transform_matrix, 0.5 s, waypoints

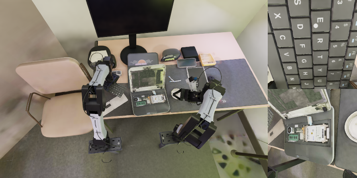R 212 -260 178, 43 56 -70, 3 -79 -61, 92. L 388 165 76, -1 -1 -100, 78 -62 0, 90. Camera -113 38 968, 46 -3 -89, -11 -99 -2
right matrix: 0.901 0.025 0.434 0.212 -0.249 -0.789 0.562 -0.260 0.356 -0.614 -0.704 0.178; gripper: 0.092
left matrix: 0.623 0.782 -0.011 0.388 0.782 -0.623 -0.009 0.165 -0.014 -0.002 -1.000 0.076; gripper: 0.090

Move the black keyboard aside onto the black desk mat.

right matrix: 0.900 0.026 0.434 0.213 -0.249 -0.789 0.562 -0.260 0.357 -0.614 -0.704 0.178
left matrix: -0.010 0.999 0.046 0.429 1.000 0.012 -0.022 0.160 -0.023 0.046 -0.999 0.055; gripper: 0.079
